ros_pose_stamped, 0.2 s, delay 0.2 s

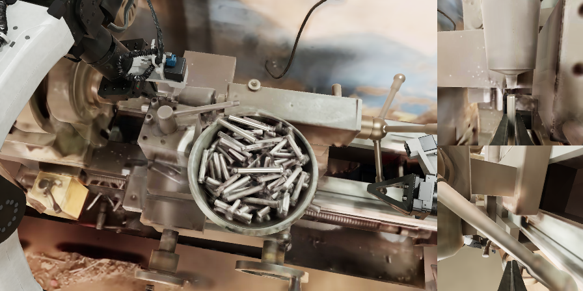R 246 -278 83, 27 90 -34, 6 -37 -93, 0. L 394 137 162, 3 -39 -92, -98 15 -10, 8. Camera 59 0 713, 39 2 -92, 3 -100 -1
right_pose: {position: {x: 0.2459, y: -0.2779, z: 0.0831}, orientation: {x: -0.818, y: 0.051, z: -0.129, w: 0.559}}
right_gripper: {position: 0.0000}
left_pose: {position: {x: 0.3943, y: 0.1372, z: 0.1624}, orientation: {x: 0.630, y: -0.751, z: 0.163, w: 0.116}}
left_gripper: {position: 0.0075}

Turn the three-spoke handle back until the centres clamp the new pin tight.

right_pose: {position: {x: 0.2414, y: -0.2764, z: 0.0951}, orientation: {x: -0.812, y: 0.055, z: -0.139, w: 0.565}}
left_pose: {position: {x: 0.3936, y: 0.1402, z: 0.1607}, orientation: {x: 0.631, y: -0.751, z: 0.158, w: 0.115}}
left_gripper: {position: 0.0009}
